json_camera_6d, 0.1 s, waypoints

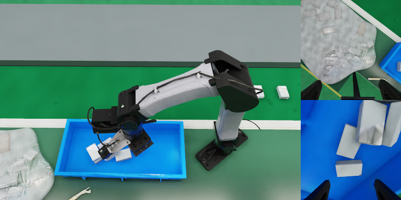R -54 137 781, -1 46 89, -60 -72 36, 73. L -444 163 493, -27 17 95, 80 -52 32, 92. Camera 800, 0 -53 -85
{"right": {"position": [-0.054, 0.137, 0.781], "rotation": [-0.801, 0.527, -0.286, -0.599, -0.715, 0.360], "gripper": 0.073}, "left": {"position": [-0.444, 0.163, 0.493], "rotation": [-0.544, -0.839, 0.002, 0.796, -0.515, 0.318], "gripper": 0.092}}

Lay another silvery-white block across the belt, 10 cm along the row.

{"right": {"position": [-0.046, 0.155, 0.811], "rotation": [-0.790, 0.580, -0.199, -0.604, -0.679, 0.418], "gripper": 0.074}, "left": {"position": [-0.443, 0.163, 0.493], "rotation": [-0.544, -0.839, 0.002, 0.796, -0.515, 0.318], "gripper": 0.092}}
